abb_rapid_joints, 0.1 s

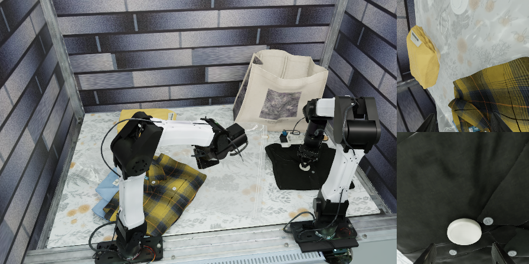R joints -9 95 60 -56 0 -65, 273 -348 51, -2 1 -100, 83 -56 -2, 55. L joints -62 98 73 -55 -47 13, 268 68 141, 70 25 -67, -64 -21 -74, 56. Camera -498 152 874, 76 -9 -64, -11 -99 0
T_ROB_R: MoveAbsJ [-9.0,94.8,60.3,-56.2,-0.2,-65.2], vmax, fine, tool0;
T_ROB_R: g_MoveTo 55.4;
T_ROB_L: MoveAbsJ [-61.8,98.2,72.7,-55.3,-46.9,13.1], vmax, fine, tool0;
T_ROB_L: g_MoveTo 55.9;

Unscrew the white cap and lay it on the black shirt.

T_ROB_R: MoveAbsJ [-9.8,89.6,64.6,-64.8,-0.1,-65.8], vmax, fine, tool0;
T_ROB_R: g_MoveTo 56.0;
T_ROB_L: g_MoveTo 56.8;
